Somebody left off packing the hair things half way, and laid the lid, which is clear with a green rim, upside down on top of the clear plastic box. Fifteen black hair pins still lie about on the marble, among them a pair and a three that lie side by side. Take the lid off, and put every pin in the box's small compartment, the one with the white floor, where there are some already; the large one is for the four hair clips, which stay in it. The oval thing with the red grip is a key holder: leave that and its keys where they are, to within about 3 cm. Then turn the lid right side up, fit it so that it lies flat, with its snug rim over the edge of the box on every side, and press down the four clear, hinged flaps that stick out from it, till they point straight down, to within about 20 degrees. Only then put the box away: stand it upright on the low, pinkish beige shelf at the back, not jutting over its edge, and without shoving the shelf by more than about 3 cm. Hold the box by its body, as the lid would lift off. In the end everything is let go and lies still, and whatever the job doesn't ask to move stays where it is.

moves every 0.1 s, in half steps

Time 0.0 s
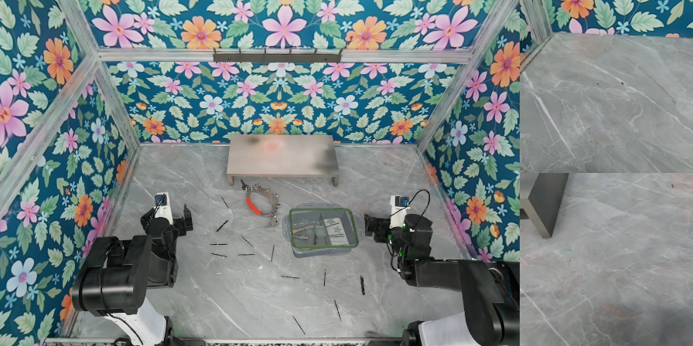C551 R594702372497546589600509499094 L430697375482529594598506517093

R496490500492500500460 L508500504492498498460
R494480498484500499460 L516500509486496493460
R486448497462498496460 L539494524467490484460
R476418499444496495471 L556486535453486477470
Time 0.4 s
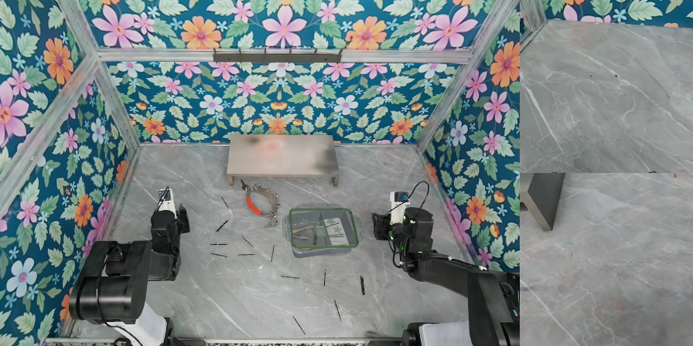C551 R593697373496554584600508500038 L434696379483537591598503518039

R461414486420496493480 L570494538434480470479
R452442455398498490494 L569522524414474467493
R436488422378498489500 L566552506398470466500
R427512404367500486500 L565572492390470468500
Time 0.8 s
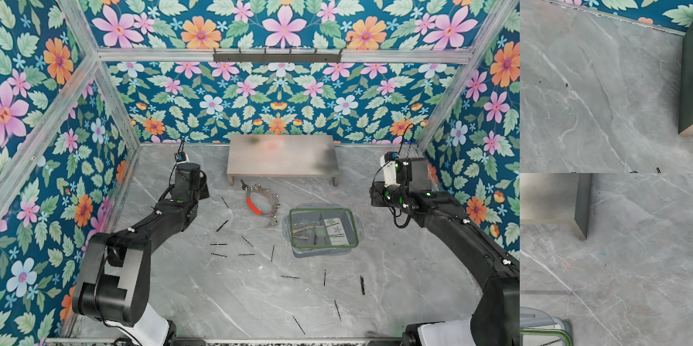C551 R582679378493578563600506503025 L449687394486563577596491525027

R424520396369502485500 L565576478386470467500
R426516392377502483500 L570564470386472465500
R454516395401504484500 L570548466394474466500
R480514401423506486500 L570538458398478466500
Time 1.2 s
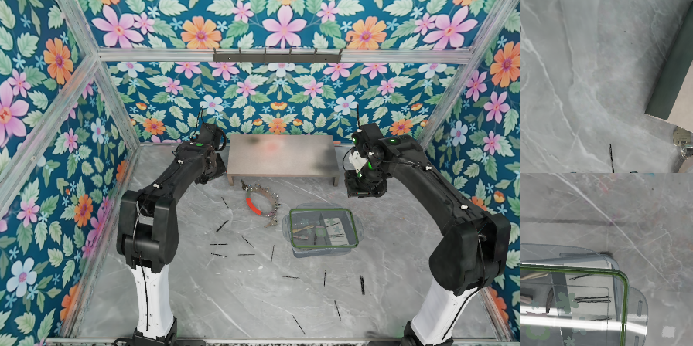C551 R568680373496598518600503504025 L461691404494590542591488540027

R501506414449508489500 L553534441411482475500
R506496438466506492500 L540528430425486482500
R504496456478504495500 L519524419442492491500
R502498470484502497500 L508516426458496496500
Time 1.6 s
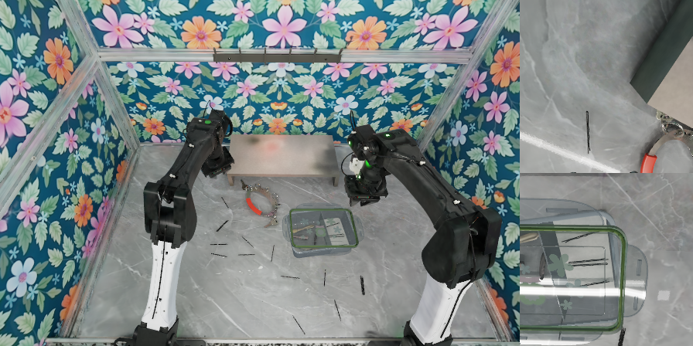C551 R568680366499600505600501502025 L467694403501599517587490548027

R499500476488502497500 L504512438470498498500
R499502478490500497500 L502508456480498499500
R499500484492500498500 L504506468486498499500
R499500488494500498500 L504506472486500501500
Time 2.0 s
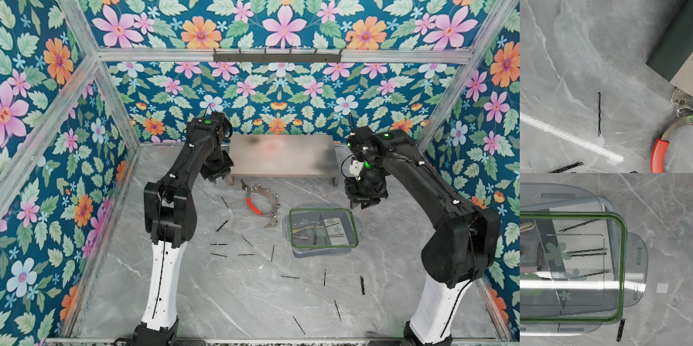C551 R568680364500600501600500501025 L466694399501599511587493550027

R500500494 L501506474488500501500
L503504482492500502500
L501506490
L500504496
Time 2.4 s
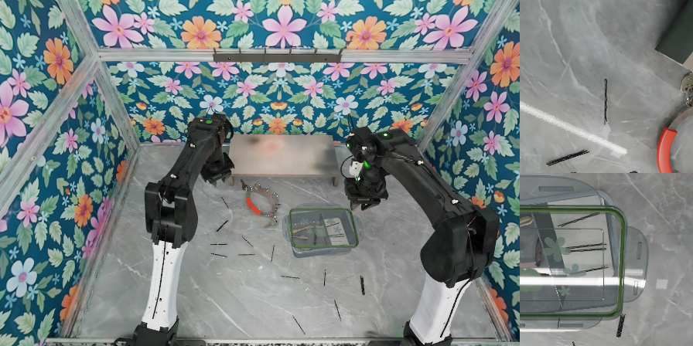C551 R568680363501600500600499501025 L467694397501600507587496550027

L498504500
L498504500
L498504500
L500504502
L500504502
L500504502
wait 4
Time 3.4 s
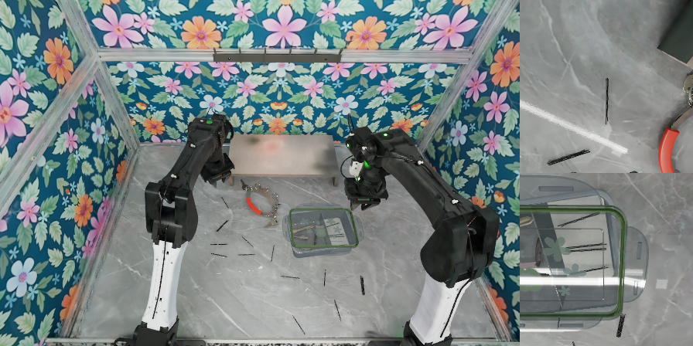C551 R568680363501600500600499501025 L467695396501600506587496550027

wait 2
R504514500 L502512500498500500506
R508528500 L504526500496502500506
R518562495 L508556496492502502505
R529586492 L512580495486502503500
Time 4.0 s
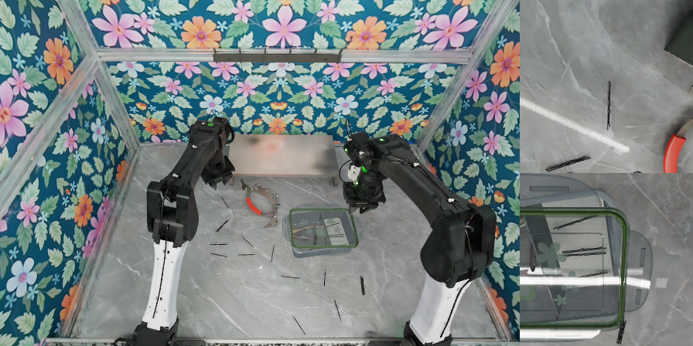C551 R569687362501600497600499501025 L467700396500600503587498550030

R528592494 L514576497488504503500
R524582505510500505500 L514560499492502502500
R513552515514498505500 L508526500
R507530516516498505500 L504502502
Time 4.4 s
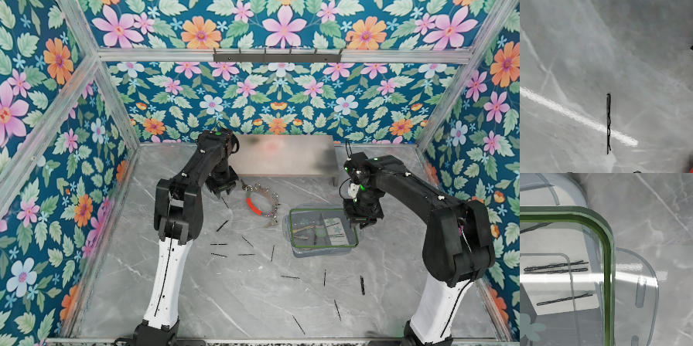C551 R572702361502600495600498500025 L469710395499600497587502549030

R503514514514498505500 L502496504
R504512506508498502500 L500496500
R506504500506498502500 L500496498
R506498498 L500496498
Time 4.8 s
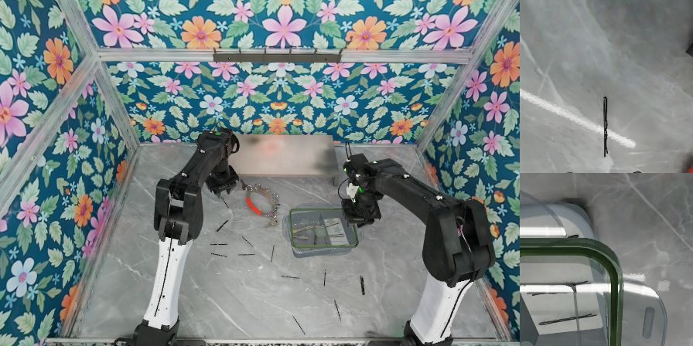C551 R571704363501600499600499500025 L469710396499600498587501549030

R508498494 L500494498
R508498492 L500494498
R508498492 L500494498
R508498492 L500494498
R508498492 L502492500
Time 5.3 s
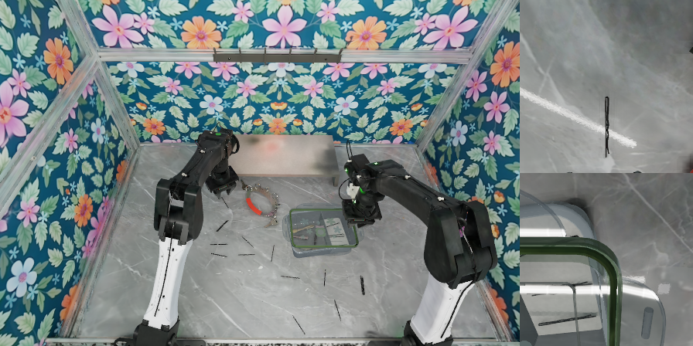C551 R572704363500600500600500501025 L469710396499600498587502549030

R506498494 L500492500
R504498494 L502492502
R502498496 L502492502
R500498496 L502492502
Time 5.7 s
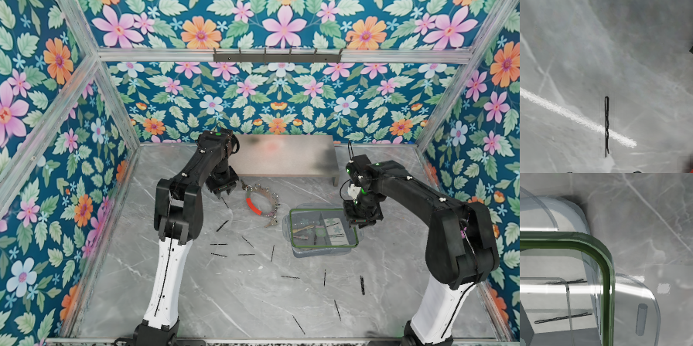C551 R572704362500600500600500501025 L469710396499600498587502549030

L502492502
L500492504
L500492504
L500494504
L500494504
L500494504
L500494504
L500494502
L500494502
L500496502
L500496500
L500496500
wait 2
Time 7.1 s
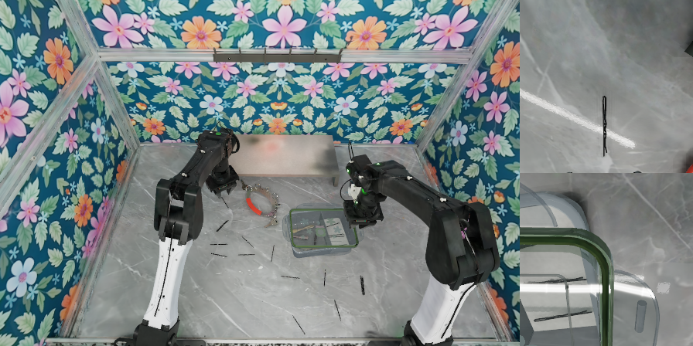C551 R572704362500600500600500501025 L469710396500600498587501549030

hold
R500502502
R500506502
R500506502
R500506502
R500504502
R500504502
R500504502
R500504502
R500504502
R500504502
R500504502
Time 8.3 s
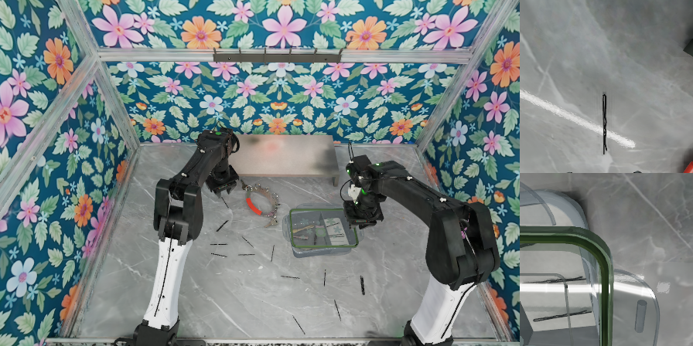C551 R572704362500600500600500501025 L469709396500600498587501549030

R500504502
R500504502
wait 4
R500502502500500500475
R500502502500500500475
R502502500498500498491
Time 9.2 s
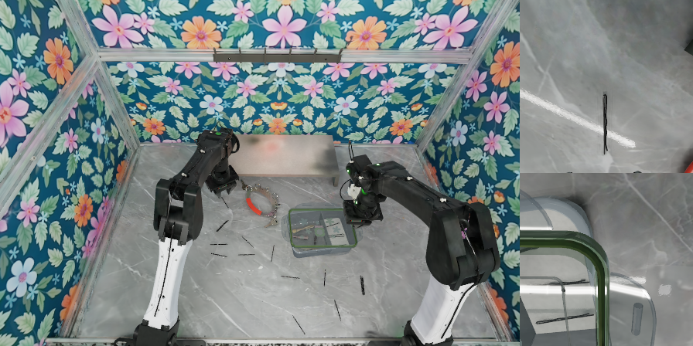C551 R572704362499600501600501501001 L469709396500600498587501549030

hold
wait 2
R502490498
R502476498
R506440498
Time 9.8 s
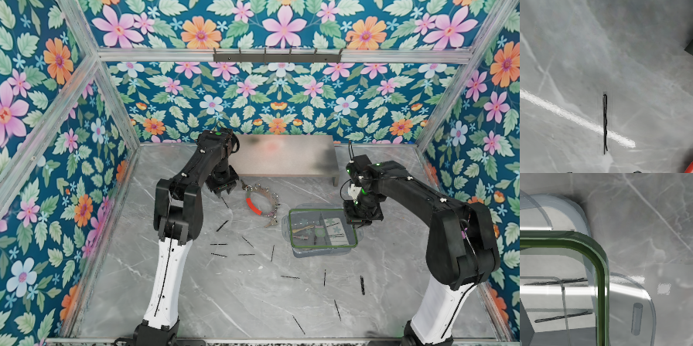C551 R572703362500600500600500501001 L469709396500600498587501549030

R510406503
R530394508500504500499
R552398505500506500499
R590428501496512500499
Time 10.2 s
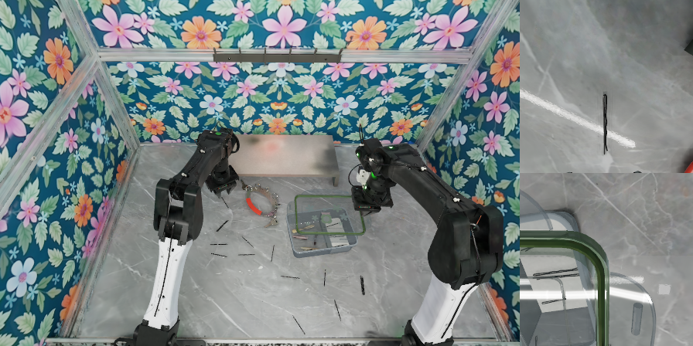C551 R578690366500600502600500497001 L469709396500600498587501549030

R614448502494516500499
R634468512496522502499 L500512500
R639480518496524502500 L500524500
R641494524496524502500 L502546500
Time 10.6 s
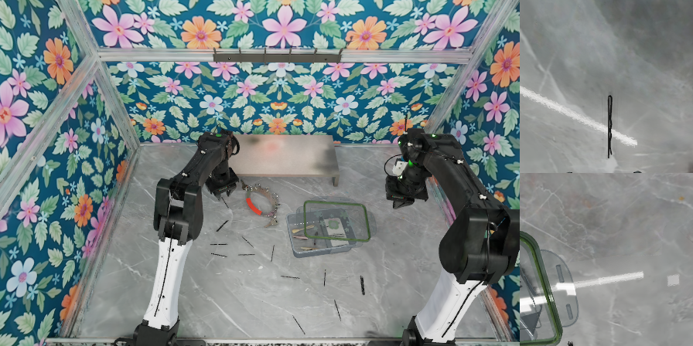C551 R601686369501600501598499480000 L469712394499600496587503549030

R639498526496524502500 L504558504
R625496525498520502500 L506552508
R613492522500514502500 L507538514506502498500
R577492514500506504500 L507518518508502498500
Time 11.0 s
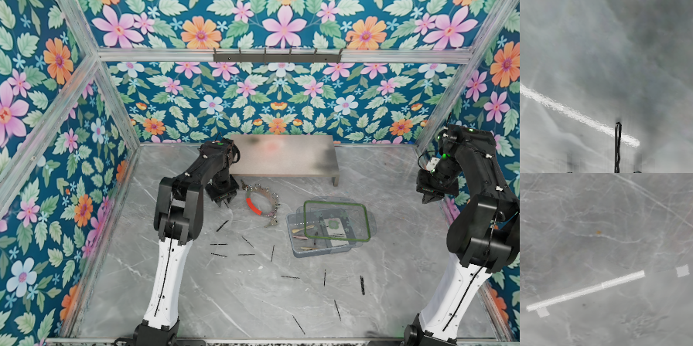C551 R623687374501600501594499465000 L469719394499600496587503549030

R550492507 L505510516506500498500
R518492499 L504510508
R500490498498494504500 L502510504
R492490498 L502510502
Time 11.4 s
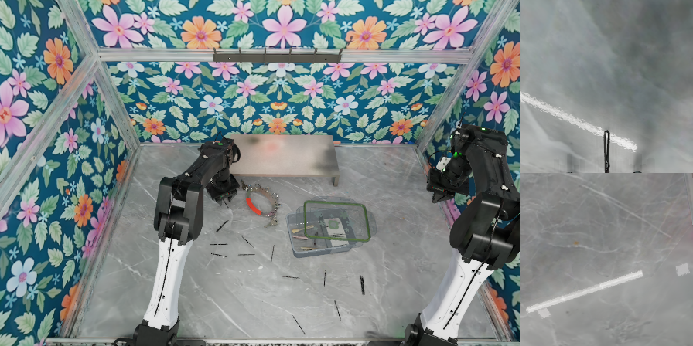C551 R629687374501600500593499464000 L469720395500600498587501549030

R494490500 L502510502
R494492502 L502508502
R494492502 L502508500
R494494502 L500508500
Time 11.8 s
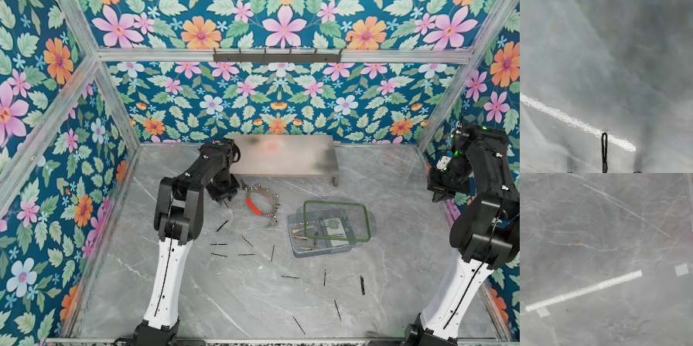C551 R629686374501600500594499465000 L470720395500600499587501549030

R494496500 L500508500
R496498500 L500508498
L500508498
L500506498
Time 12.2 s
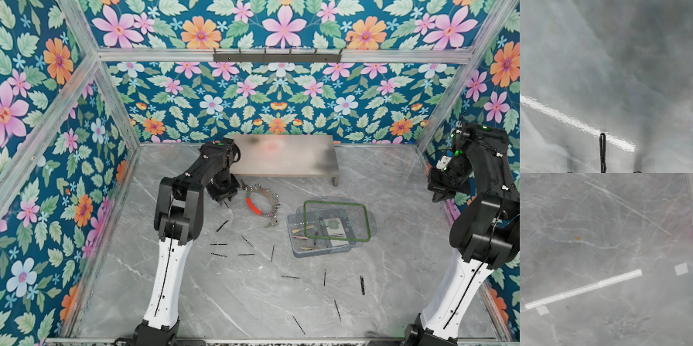C551 R629686374500600499594499466000 L470720395500600499587501549030

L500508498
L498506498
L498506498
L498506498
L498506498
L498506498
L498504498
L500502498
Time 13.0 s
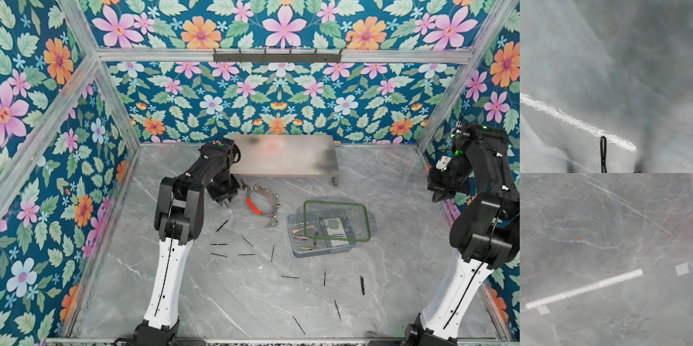C551 R628686374500600500594500466000 L470720395500600498587501549030

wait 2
R484502499500498500525
R468504496500496500525
R429508488500486500517
R395506478500478500500
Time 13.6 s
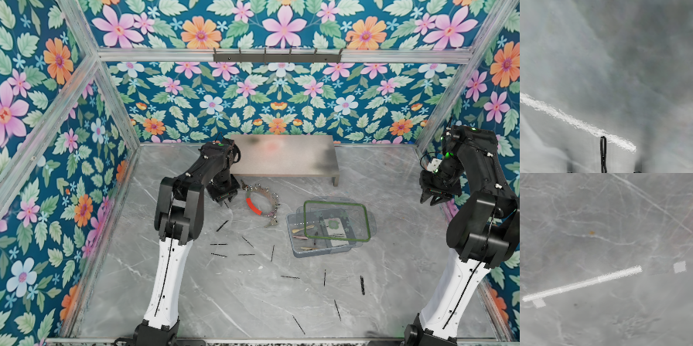C551 R621689373499600495596500472024 L470720395500600498587501549030

R373494475506472498500
R367480480512468497500
R369484481514476497500
R373494479512484499500
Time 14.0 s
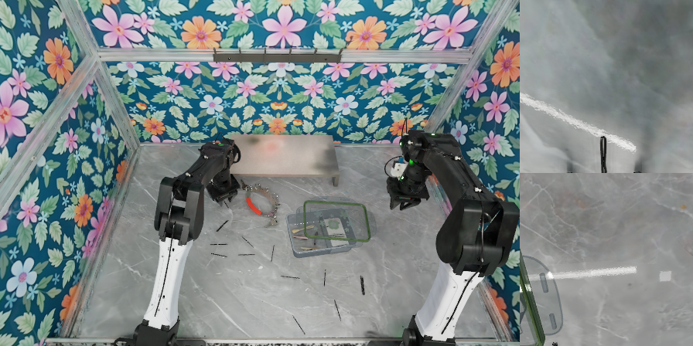C551 R598690369500600496600500492024 L470720395500600498587501549030

R397520480508496498500
R417538483508504498500
R454554493508510498500
R480560501510512499500
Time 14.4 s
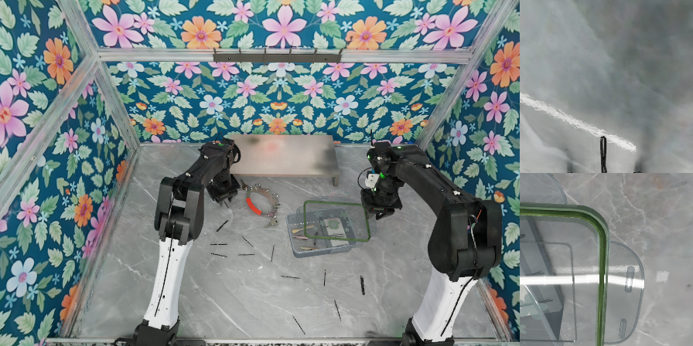C551 R584698365500600495600499497024 L470720395500600498587501549030

R498542508512512501500
R503530510512510501500
R503518510510508501500
R504516506508506500500
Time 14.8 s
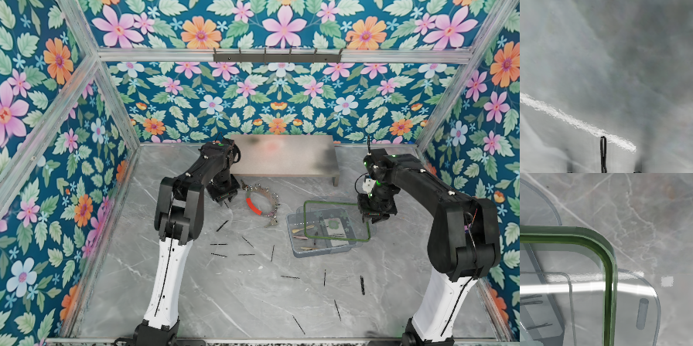C551 R583703366500600498600500494024 L470720395500600498587501549030

R504510502506506500500
R504506498504506498500
R506502496
R506502494
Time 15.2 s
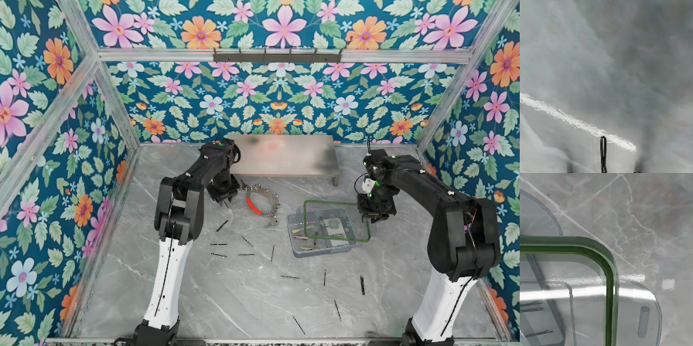C551 R583704367500600499600500494024 L470720395500600498587501549030

R504502494
R504502494
R504500494
R504496496
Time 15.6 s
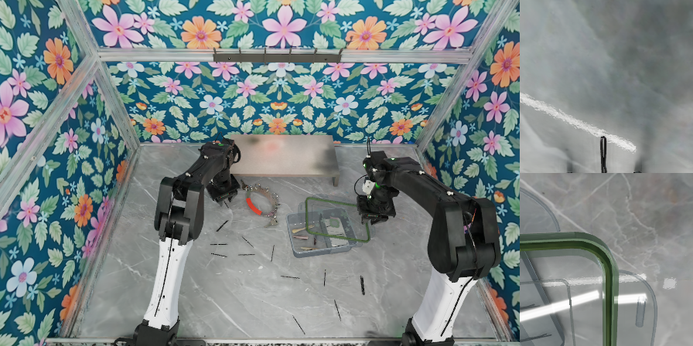C551 R583705366500600499600500492024 L470720395500600498587501549030

R504492498
R504492500
R504494500
R504498500
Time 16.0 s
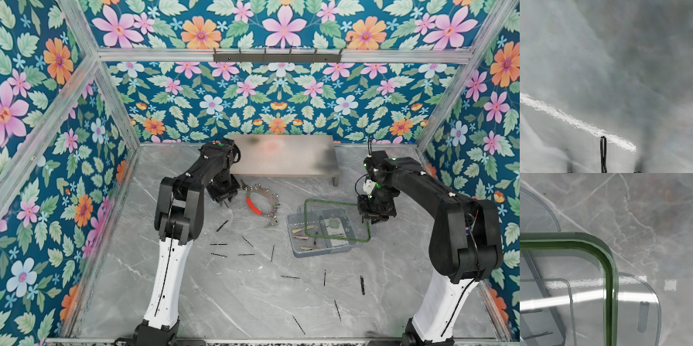C551 R583704366500600500600500492024 L470720395500600498587501549030

hold
hold
R502500498498500500476
R502500498498498500476
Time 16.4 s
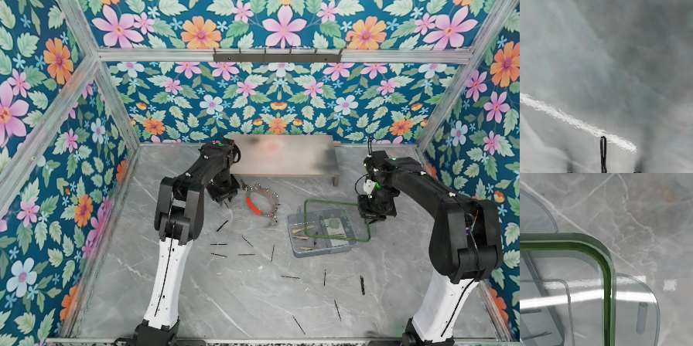C551 R583704366500600500600500492005 L470720395500600498587501549030

R500500498498498500492
hold
hold
hold
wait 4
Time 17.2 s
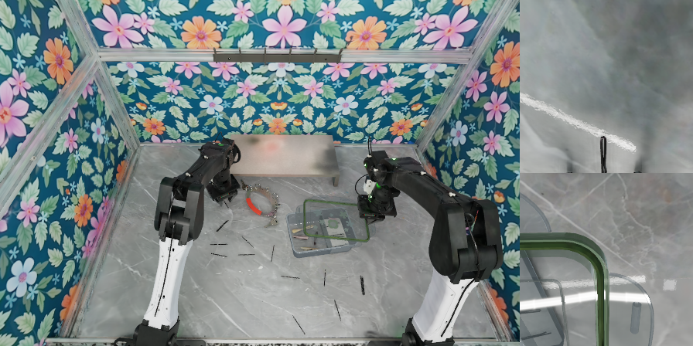C551 R583704366500600500600500492001 L470720395500600498587501549030

L500500500500500500469
L500502500500500500469
L498500500500500502486
R500500504
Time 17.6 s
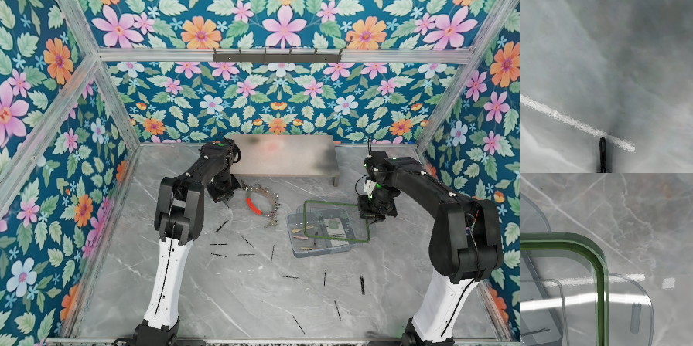C551 R583704366501600499600499492001 L470720396500600499587500549001

R500502504
R500502504
R498494504
R498486504
R500462504 L498486500
R502444502 L498470500
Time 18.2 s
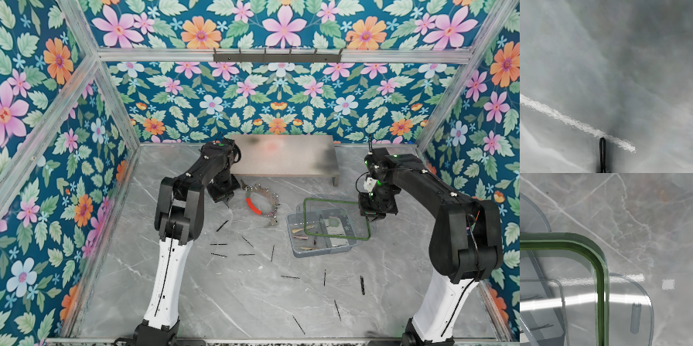C551 R583701367501600500600500493001 L470720395500600498587501549001

R514428501500502500499 L502426498502504498499
R526422495498504500499 L510384503506506496499
R548432493496508500499 L534348494513512491499
R565442492496512502499 L555326481517518489499
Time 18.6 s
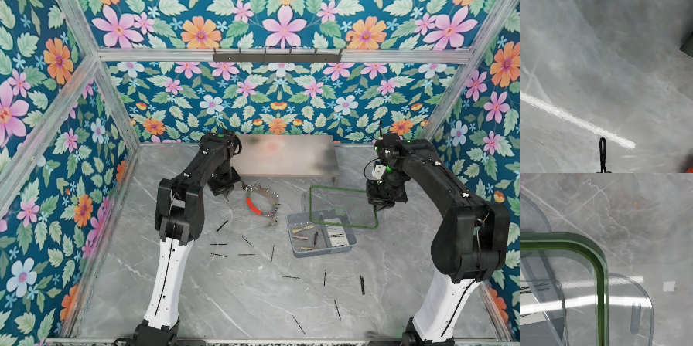C551 R588689370501600502599500490001 L472709395500600499588501547001

R584464495496516502499 L591334451519522485499
R596480499494518502499 L616340438525526481499
R602494506494518502499 L637368420529526478499
R603504512494518502499 L645400414529524476499
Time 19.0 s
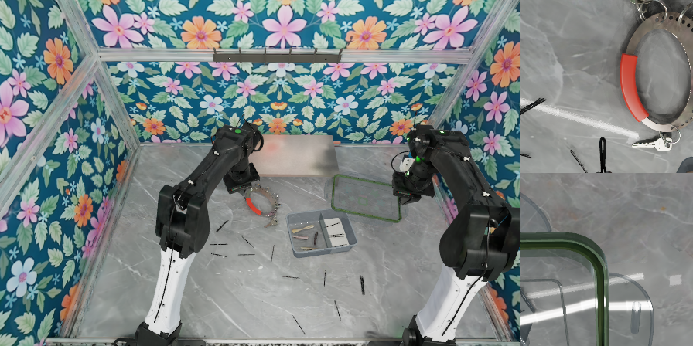C551 R605684371501600502597499478001 L489692383504600505594495533001

R601510512494518502499 L649426418532522474499
R601508512496518502499 L654436433536520470499
R588506511498514502499 L658436437536518468499
R576504508498510502499 L660428439536516466499
